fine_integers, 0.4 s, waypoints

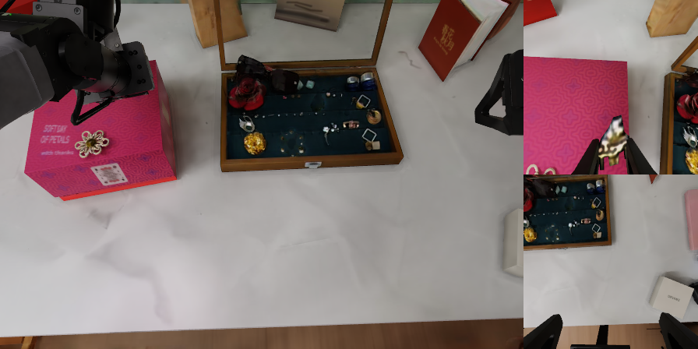R 275 -272 305, 44 0 -90, 0 -100 0, 92. L 447 216 177, 64 12 -76, 24 -97 6, 25. Camera 56 -2 559, 49 1 -87, 1 -100 0
27504,-27194,30485,-30548,-51,-7170,9200,44712,21606,17745,-28912,-3876,-10795,2516

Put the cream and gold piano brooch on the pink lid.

27496,-27191,30490,-30548,-53,-7170,9200,40578,34155,17733,-28604,-4627,-9518,2250
